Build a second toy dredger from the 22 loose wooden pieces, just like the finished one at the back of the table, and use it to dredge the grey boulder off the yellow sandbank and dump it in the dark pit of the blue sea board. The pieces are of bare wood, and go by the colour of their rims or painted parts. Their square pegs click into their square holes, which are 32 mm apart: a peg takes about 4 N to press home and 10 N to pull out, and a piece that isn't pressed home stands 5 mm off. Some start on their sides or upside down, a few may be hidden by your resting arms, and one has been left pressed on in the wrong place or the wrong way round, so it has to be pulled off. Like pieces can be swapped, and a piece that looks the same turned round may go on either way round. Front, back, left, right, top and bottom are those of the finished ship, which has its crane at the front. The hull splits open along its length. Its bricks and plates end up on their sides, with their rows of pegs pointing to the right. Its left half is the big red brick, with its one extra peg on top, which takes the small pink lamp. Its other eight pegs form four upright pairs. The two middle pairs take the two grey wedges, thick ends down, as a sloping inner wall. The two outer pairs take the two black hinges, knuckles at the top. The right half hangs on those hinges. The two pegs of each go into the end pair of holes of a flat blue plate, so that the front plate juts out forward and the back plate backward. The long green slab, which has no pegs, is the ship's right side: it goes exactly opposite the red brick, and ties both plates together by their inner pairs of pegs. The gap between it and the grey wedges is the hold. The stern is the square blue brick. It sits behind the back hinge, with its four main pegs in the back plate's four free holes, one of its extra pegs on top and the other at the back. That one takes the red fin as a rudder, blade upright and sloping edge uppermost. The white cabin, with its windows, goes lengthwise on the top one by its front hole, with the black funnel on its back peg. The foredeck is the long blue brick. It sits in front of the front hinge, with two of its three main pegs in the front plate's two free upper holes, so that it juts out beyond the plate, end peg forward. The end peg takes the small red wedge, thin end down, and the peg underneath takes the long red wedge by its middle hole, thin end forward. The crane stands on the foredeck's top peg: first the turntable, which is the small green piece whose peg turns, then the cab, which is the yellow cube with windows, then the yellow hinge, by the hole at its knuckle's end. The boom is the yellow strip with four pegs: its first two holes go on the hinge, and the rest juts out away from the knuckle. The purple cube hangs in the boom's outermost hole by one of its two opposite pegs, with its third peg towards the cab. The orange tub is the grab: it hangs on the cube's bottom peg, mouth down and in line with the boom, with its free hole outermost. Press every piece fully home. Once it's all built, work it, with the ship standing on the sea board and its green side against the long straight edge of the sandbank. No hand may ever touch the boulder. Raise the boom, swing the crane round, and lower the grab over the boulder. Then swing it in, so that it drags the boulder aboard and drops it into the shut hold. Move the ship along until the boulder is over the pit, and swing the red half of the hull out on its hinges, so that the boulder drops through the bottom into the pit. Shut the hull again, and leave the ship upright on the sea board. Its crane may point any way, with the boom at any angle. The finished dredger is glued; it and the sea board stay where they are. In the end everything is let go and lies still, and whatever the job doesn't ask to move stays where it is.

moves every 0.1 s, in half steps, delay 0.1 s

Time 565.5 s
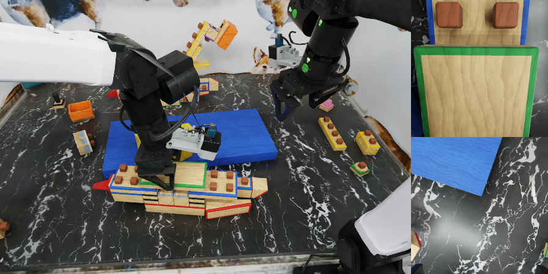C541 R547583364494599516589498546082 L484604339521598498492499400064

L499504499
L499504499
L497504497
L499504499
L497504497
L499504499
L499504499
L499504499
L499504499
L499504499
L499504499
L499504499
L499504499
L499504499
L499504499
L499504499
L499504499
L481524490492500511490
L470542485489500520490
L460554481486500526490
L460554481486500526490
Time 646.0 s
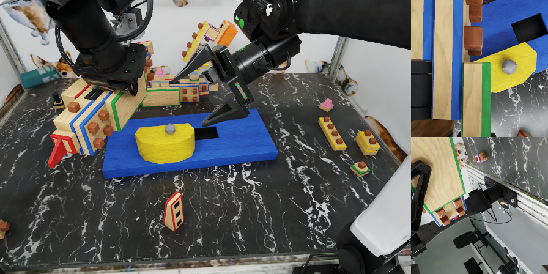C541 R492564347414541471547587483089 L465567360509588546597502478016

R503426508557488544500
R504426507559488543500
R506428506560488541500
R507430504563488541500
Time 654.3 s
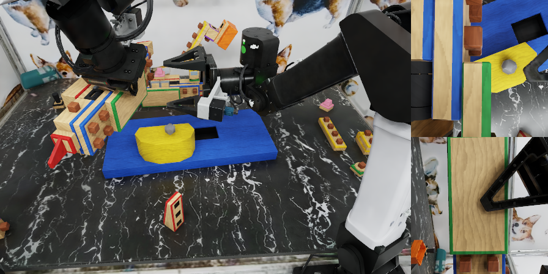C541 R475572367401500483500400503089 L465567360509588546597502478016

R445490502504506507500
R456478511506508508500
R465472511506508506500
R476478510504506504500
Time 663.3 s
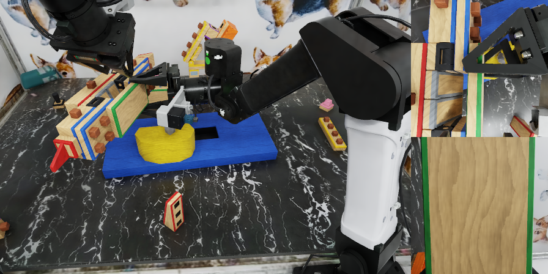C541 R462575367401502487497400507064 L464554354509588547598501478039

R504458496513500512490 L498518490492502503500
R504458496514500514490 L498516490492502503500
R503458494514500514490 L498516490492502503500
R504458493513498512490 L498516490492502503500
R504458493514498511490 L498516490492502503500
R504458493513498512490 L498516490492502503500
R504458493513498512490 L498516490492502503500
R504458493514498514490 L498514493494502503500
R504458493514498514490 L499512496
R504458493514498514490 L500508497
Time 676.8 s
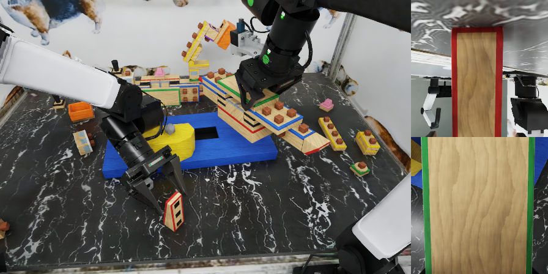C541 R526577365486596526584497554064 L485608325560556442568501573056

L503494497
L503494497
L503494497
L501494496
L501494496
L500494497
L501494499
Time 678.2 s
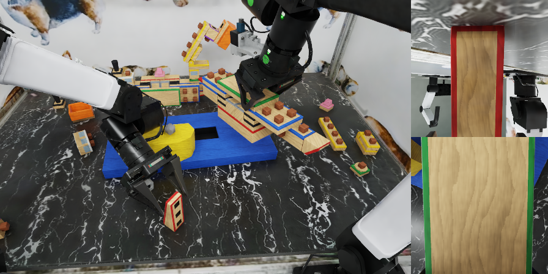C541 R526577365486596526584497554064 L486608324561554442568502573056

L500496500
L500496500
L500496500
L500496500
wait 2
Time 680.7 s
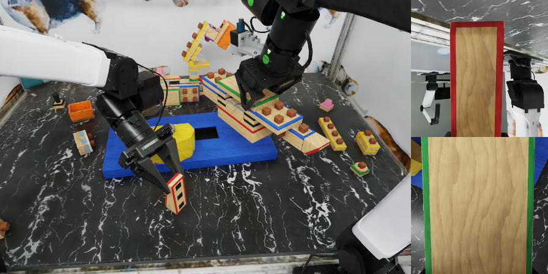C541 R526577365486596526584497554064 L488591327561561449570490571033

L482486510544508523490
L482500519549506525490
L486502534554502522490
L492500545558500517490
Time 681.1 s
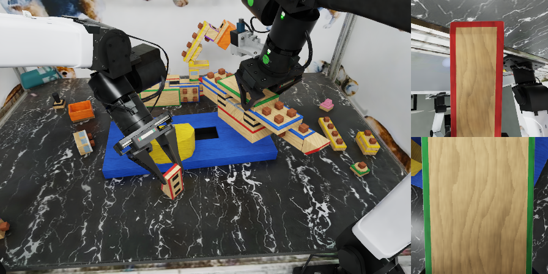C541 R526577365486596526584497554064 L486589326553574457574484565033

L501496557561498514490
L505494564564496512490
L508492569565492510490
L511486575567490506490
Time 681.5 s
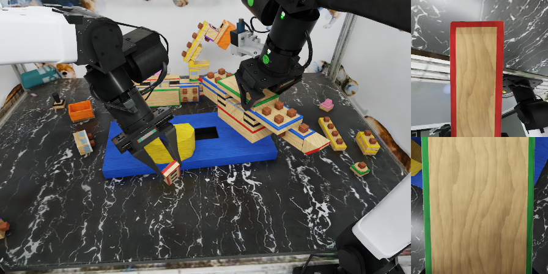C541 R526577365486596526584497554064 L486588330548585477577472558033

L513480579567488503490
L514480580565484504490
L517474580565482502490
L520466583566480497490
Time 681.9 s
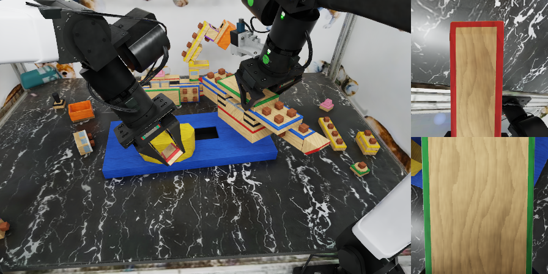C541 R526577365486596526584497554064 L487586337547588501576459550033

L523456583566478495490
L524446584566474492490
L527438584568472487490
L526432583566470483490
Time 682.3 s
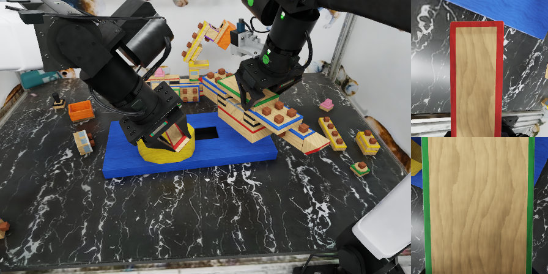C541 R526577365486596526584497554064 L490582343547584526573446542033

L525424580565468479490
L528414577565466476490
L530408573563464472490
L528404566562462471490
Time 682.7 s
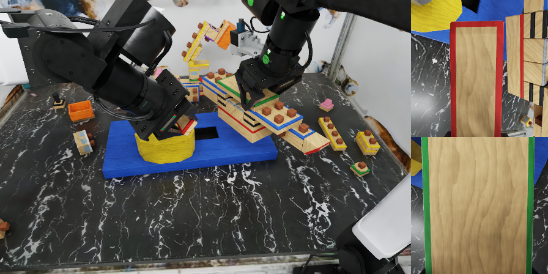C541 R526577365486596526584497554064 L494575348549572549565432534033

L525400560559460465490
L522396555557460461490
L519396546556458457490
L518394539553456454490
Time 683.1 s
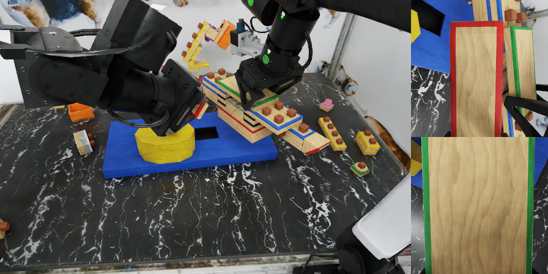C541 R526577365486596526584497554064 L499567352549551570552418523033

L519398529549456450490
L519402521544456445490
L521422510540456441490
L525442500536456440490
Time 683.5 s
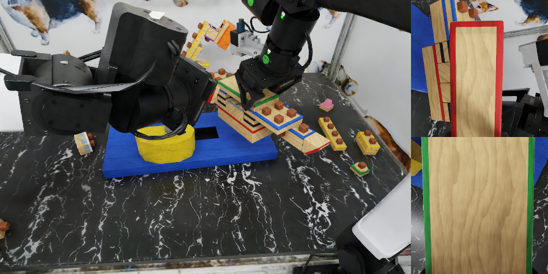C541 R526577365486596526584497554064 L503559351548531582535408514033

L532476487527460443490
L534494480523464444490
L528498480517468447490
L525504480513472452490
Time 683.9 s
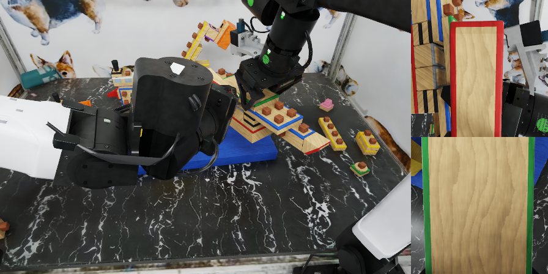C541 R526577365486596526584497554064 L513564345544514589517402507033

L522512480509478456490
L524524476506482462490
L511516486505484469490
L515522487504486473490
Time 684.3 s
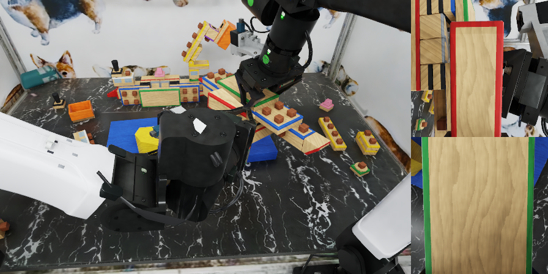C541 R526577365486596526584497554064 L518571340543508590507400505033

L518528487504488476490
L525542483502490480490
L521536484503492483490
L518524495503492483490
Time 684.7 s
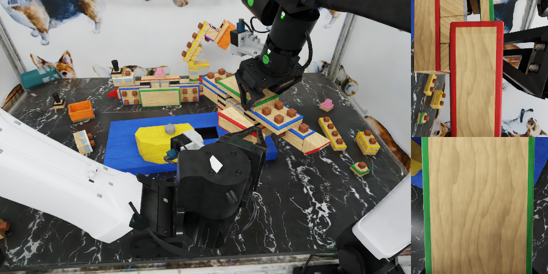C541 R526577365486596526584497554064 L523579336544506590505400505033

L516512504503492483490
L519510507501492484490
L521506507501492484490
L520498505503494483490
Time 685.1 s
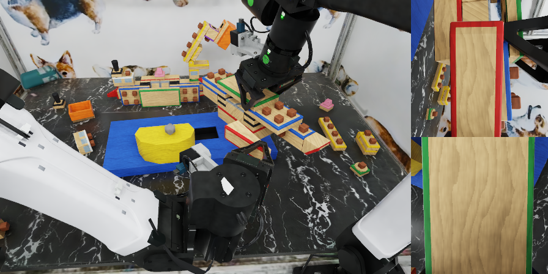C541 R526577365486596526584497554064 L525583336544506590505400505033

L517496505501494484490
L514496505503494486490
L517496505503494486490
L517498505501496487490
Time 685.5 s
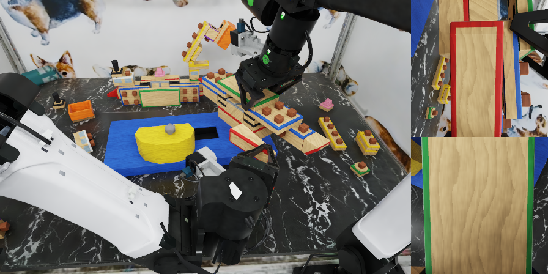C541 R526577365486596526584497554064 L528585336544506590503400505033

L516500504501496487490
L510494504501496487490
L507492504501494487490
L506490506503494489490
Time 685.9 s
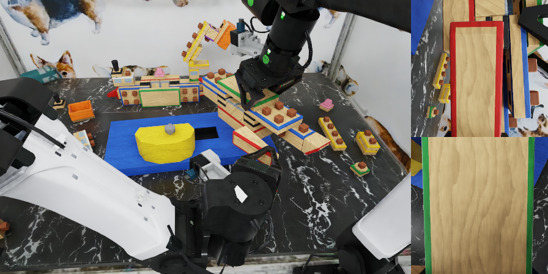C541 R526577365486596526584497554064 L529586336544506590503400505033

L504488504503494489490
L504490504503494489490
L504490504503494489490
L504490504503494489490
L504490504503494489490
L504490504503494489490
L504490504501494490490
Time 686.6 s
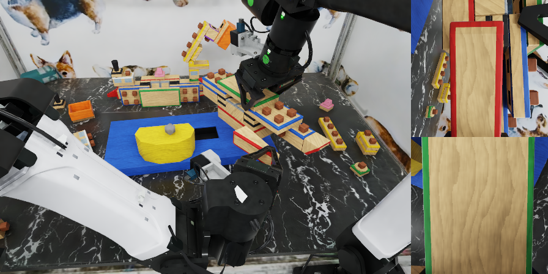C541 R526577365486596526584497554064 L529586336544505590502400505033

L504490504501494490490
L504490504501494490490
L503492506501494490490
L503492506501494490490
L503492506501494490490
L501492504503494491490
L501492504503494491490
L501494504503494491490
L501492504501496493490
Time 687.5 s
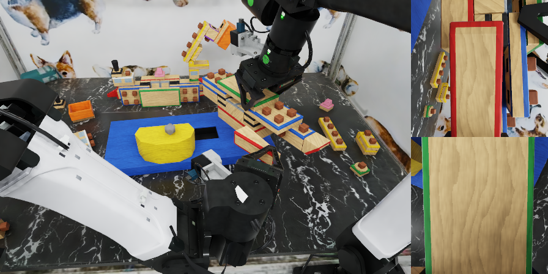C541 R526577365486596526584497554064 L529586336544505590501400505033

L501492504501496493490
L501492504501496493490
L501492504501496493490
L500492503501496493490
L500492503501496493490
L501492501501496493490
L514488497500496492490
L527484492500496489490
L525488494500496492490
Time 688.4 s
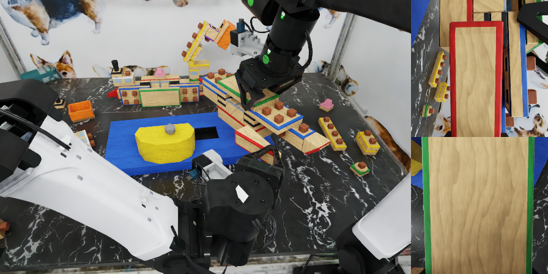C541 R526577365486596526584497554064 L531584336544504590498400505032

L523498502500496494490
L516504512
L517504517500494497490
L513502512
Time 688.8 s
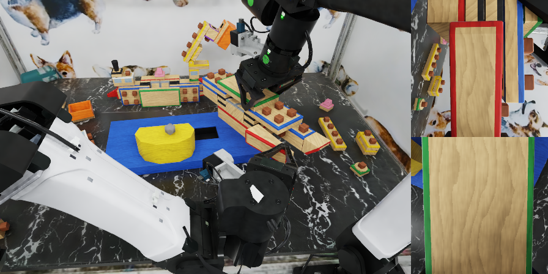C541 R526577365486596526584497554064 L535584335545503589497400505032

L505498518
L499494524
L501492528501494499490
L508490527
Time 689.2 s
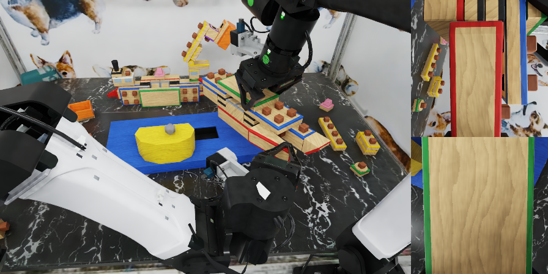C541 R526577365486596526584497554064 L536583337544504590498400505032

L509492520
L507496513
L503496511
L502496510
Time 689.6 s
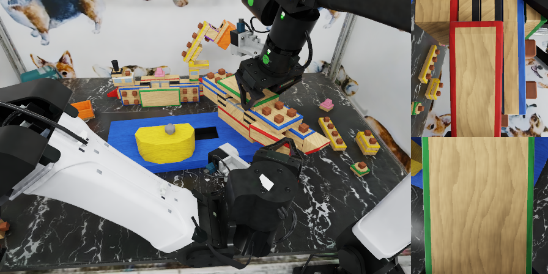C541 R526577365486596526584497554064 L537583338544504590497400506032

L502496510
L500498511
L500498511
L500498511
L500498511
L500498511
L499498510
L497496506
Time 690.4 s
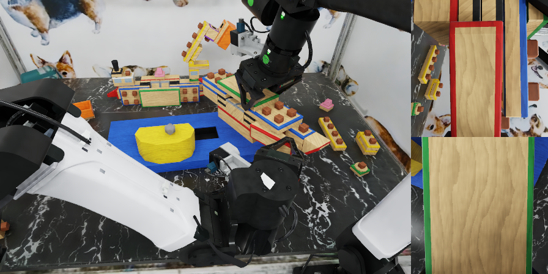C541 R526577365486596526584497554064 L537583339544504590497400505032

L499494501
L500494500
L500494500
L500494500
L500496500
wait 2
L497496503
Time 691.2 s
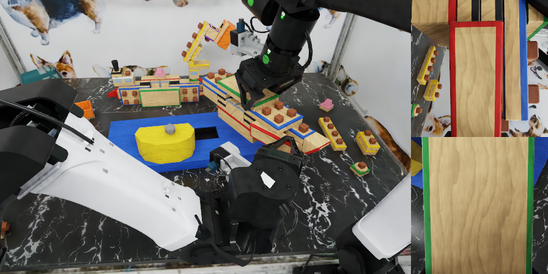C541 R526577365486596526584497554064 L537583340544503590497400505032

L494498506
L494498506
L494498506
L494498506
L494498506
L494498503
L496498501
L496498501
L496498501
L496498501
L497498500
L497498500
L497498500
L497498500
L497498500
L497498500
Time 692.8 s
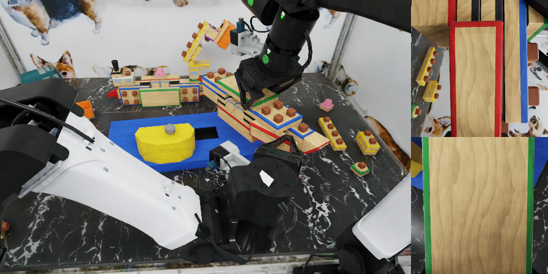C541 R526577366486595526584497554064 L537583340544503590496400505032

L497498500
L497498500
hold
hold
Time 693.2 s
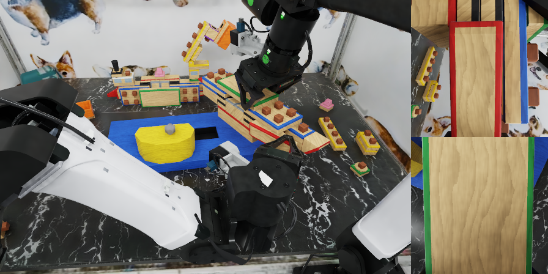C541 R526577365486596526584497554064 L537583340544503590497400505032

hold
hold
hold
hold
hold
hold
hold
hold
L497496500
L497496500
L497496500
L497496500
L499496501
L499496501
L499496499
hold
L497496500
L499496501
L499496501
L497496500
L497496500
hold
hold
L499496501
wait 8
L500496500500498497490
L500492500
L500492500
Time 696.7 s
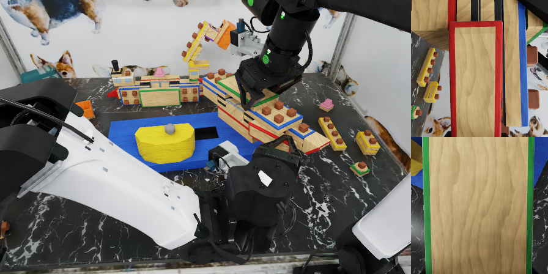C541 R526577365486596526584498554064 L536583340543503590497400505032

L500492500
L500492500
L500494500
L500494500
L500494500
L500494500
L500494500
L500494500
L501494499
L501494499
L503494500
L503494500
L503494500
L503494500
L503494500
L503494500
L501494499
L501494499
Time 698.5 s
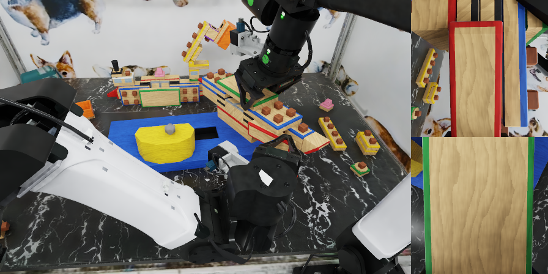C541 R526577365486596526584498554064 L536583340543503590496400505032

L501496499
L501496499
L501494499
L501494499
L501496499
L501494499
L501496499
L501496499
L504494501
L506494503501498499490
L507494504
L507494504
L507494504
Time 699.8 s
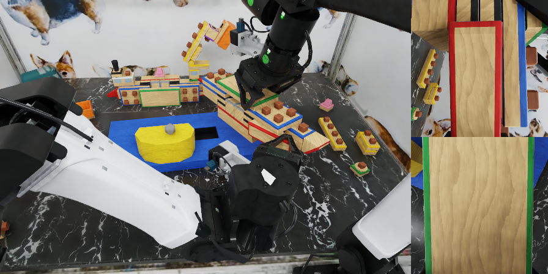C541 R526577366486595526584497554064 L537583341542504591497400505032

L507494504
L509494506
L511494505
L514494508
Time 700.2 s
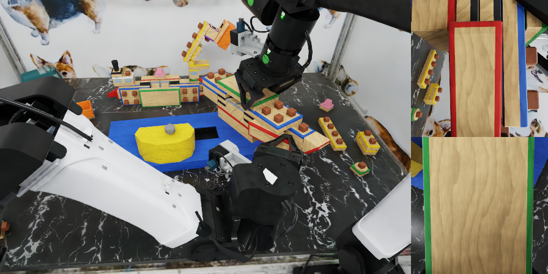C541 R526577366486595526584497554064 L537583341542504591497400506032

L516494510
L514494508
R497502497 L513494507503502494490
R497502497 L511494505503502494490
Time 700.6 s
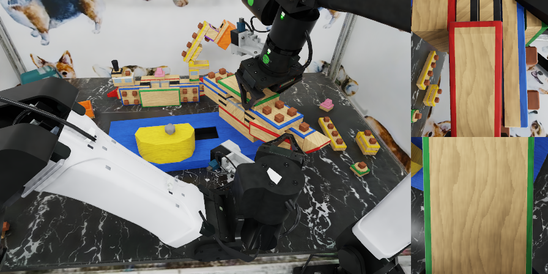C541 R526577366487595527584496554064 L537583341541504591497400506032

R497502497 L511494505503502494490
L511494505503502494490
L510494507504502496490
L510494507504502496490
R497502497 L510494507
R497502497 L509494506
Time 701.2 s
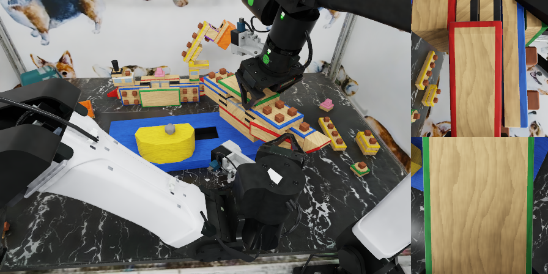C541 R526577366487595527584496554064 L538582341541503591496400505032

R497502497 L509494506
R497502497 L509494506
R497502497 L510494504
R497502497 L509494506
R497502497 L509494506
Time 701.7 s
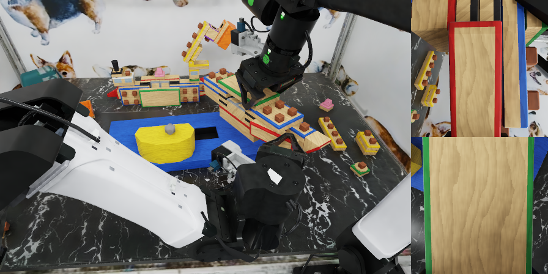C541 R526577366488595527584496553064 L538582341540503591496400505032

R497502497 L509494503
R497502497 L509494503
R497502497 L509494503
R497502497 L509494503
R497502497 L509494503
R499502496 L507494501
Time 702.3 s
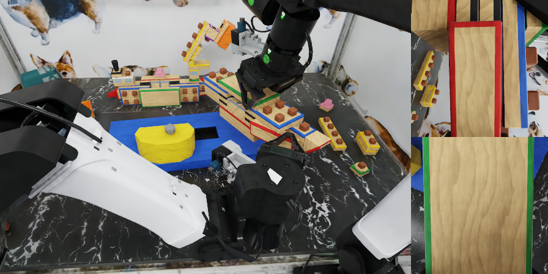C541 R527577366487595527585496553064 L538582342540502592496400505032

R499502496 L507494501
R499502496 L506494500
R500502494 L506494500
R498502493 L504494499
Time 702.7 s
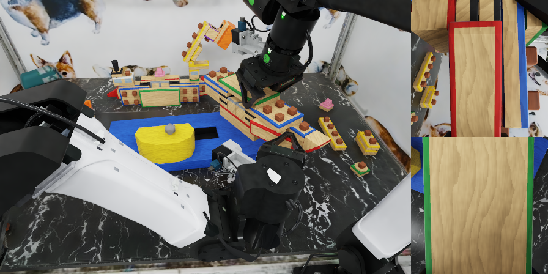C541 R526577367487595528585496553064 L538582342540502592496400504032

R498502493 L504494499
R488504486494498506490 L513494501500508497490
R480504481492498509490 L520494502500510497490
R478504479490498510490 L523494502500512497490
R475506474487498510490 L525492500501514496490
R474506472486498512490 L524492495500514494490
R471506469485498513490 L527490495500516494490
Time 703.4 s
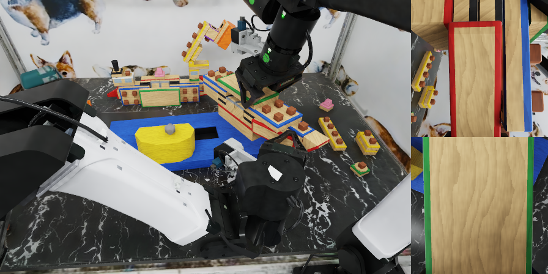C541 R526577366486595528584497553064 L539582343541502591496400504032

R467506465482498516490 L528490494500518494490
R463506461481498517490 L531488494500520494490
R458506457478498520490 L535488492501522493490
R458506457478498520490 L534488494501520493490
R458506457478498520490 L534488494501520493490
R458506457478498520490 L534488494500520494490
R457506458478500520490 L532488492500520494490
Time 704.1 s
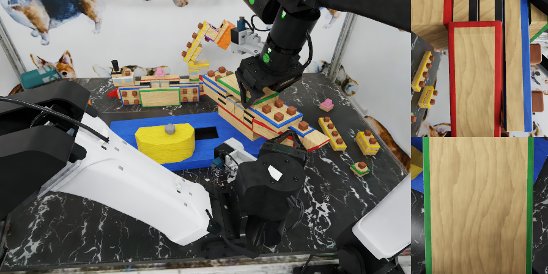C541 R526577366486595527584497554064 L539583343541502591496400504032

R457506458479500522490 L532488492500520494490
R457506458479500522490 L532488492500520494490
R457506458478500520490 L532488492500520494490
R458506457478500520490 L532488492500520494490
R458506457478500520490 L532488492500520494490
R458506457478500520490 L532488492500520494490
R457506458478500520490 L532488492500520494490
R457506458478500520490 L532488492500520494490
R455506457479500522490 L535502492499522499490
R454506456478500523490 L535514492497522503490
R453506454476500522490 L537526491496522507490
R452508451475500523490 L537534491496524510490
R452506451475500523490 L535536492495524511490
R450506451475500523490 L535542489495524514490
R448506450474500525490 L535548489495524514490
R448506450475500526490 L535552489495524517490
R448506450475500526490 L535558489493526519490
R447506449474500527490 L535564489493526521490
R445506447472500526490 L534570488492526523490
R447506446472500526490 L534568488492526523490
R445506447474500527490 L534568488492526523490
R445506447474500527490 L534568488492526523490
R445506447474500527490 L534568488492526523490
R445506447472500526490 L534568488492526523490
R445506447472500526490 L534568488492526523490
R445506447474500527490 L534568488492526523490
R445506447474500527490 L534568488492526523490
R445506447474500527490 L534568488492526523490
R445506447474500527490 L534568488492526523490
R445506447472500526490 L534568488492526523490
R447506446472500526490 L534568488492526523490
R445506444471500527490 L538568487493528521490
R442506444472500529490 L542564485492530520490
R440506444471500530490 L544564484492532520490
R440506442471500530490 L545564482492532520490
R440506442471500530490 L546564481490534519490
R440506442471500530490 L548562479492534517490
R440504442471500530490 L548562479492534517490
R440504442471500530490 L548562479492534517490
R440504442471500530490 L544562481492532517490
R440504442471500530490 L542562482492530517490
R440504444471500530490 L542560482492530517490
R440504444471500530490 L545560479492532517490
R438504443471500530490 L545560479492532517490
R440504444471500530490 L544560481492532517490
R440504444471500530490 L544560481492532517490
R440504444471500530490 L544560481492532517490
R440504444471500530490 L545560479492532517490
R440504444471500530490 L544560481492532517490
R440504444471500530490 L544560481492532517490
R440504444471500530490 L544560481492532517490
R438502446471500530490 L544560481492532517490
R438502446472500532490 L544560481492532517490
R438502446472500532490 L544560481492532517490
R438502446472500532490 L544560481490532516490
R440504444471500530490 L544560481490532516490
R440504444471500530490 L544560481490532513490
R440504444471500530490 L544560481490532513490
R438504443471500530490 L545560479490532513490
R440504444471500530490 L544560481490532513490
R438504446471500530490 L544560481490532513490
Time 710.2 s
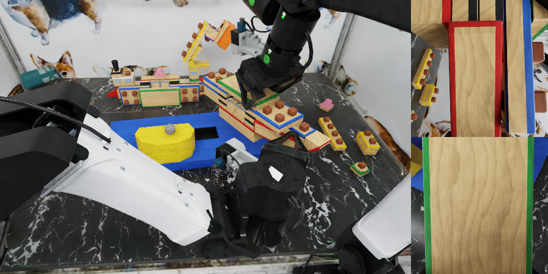C541 R526577366487595527584497554064 L540583343542502591496400504032

R438504446471500530490 L544560481490530513490
R438502446472500532490 L542558482492530514490
R438502446472500532490 L544558481490530513490
R438502446471500530490 L544556481489530512490
R440504444471500530490 L544558481490530513490
R438504446471500530490 L544560481490530516490
R438502446472500532490 L542560482490530516490
R438504446472500532490 L541560481490530516490
R438502446472500532490 L541560481490530516490
R438502446471500530490 L541560481490530516490
R438502446471500530490 L541560481490530516490
R438502446472500532490 L541560481490530516490
R438502446472500532490 L541560481490530516490
R438502446472500532490 L541560481490530516490
R438504446471500530490 L541560481490530516490
R438504446471500530490 L541560481490530516490
R444502451475500529490 L534560485490526516490
R451502458479500524490 L527560487492522517490
R457504464481500520490 L520560488492518517490
R464502468483500517490 L513562490492514517490
R470502474486500514490 L507562493493512519490
R474502478489500512490 L501562493493508519490
R476502479490500510490 L498562493493508519490
R480502483492500509490 L497562494493506519490
R484502488494500506490 L494562494493504519490
R491500492496502504490 L491560494493504519490
R491500492 L491560494493504519490
R490500490496500504490 L491560494493504519490
R490500490496500504490 L493560493493504519490
R490500490496500504490 L493560493493504519490
R491500492496502504490 L493560496493504519490
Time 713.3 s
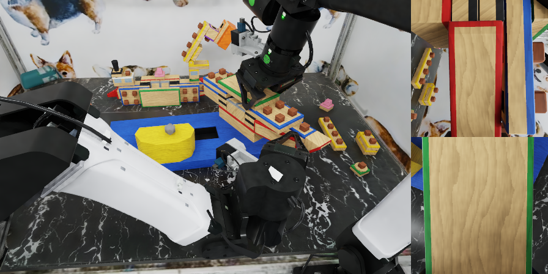C541 R526577366487595527584497554064 L540583343542502591495400504032

R490500490496502504490 L493560496493504519490
R491500492 L494560494493504519490
R491500492 L494560494493504519490
R491500492 L494560494493504519490
R491500492 L494560494493504519490
R491500492 L494560494493504519490
R491500492 L494560494493504519490
R491500492 L494560494493502521490
R491500492 L496556496493502521490
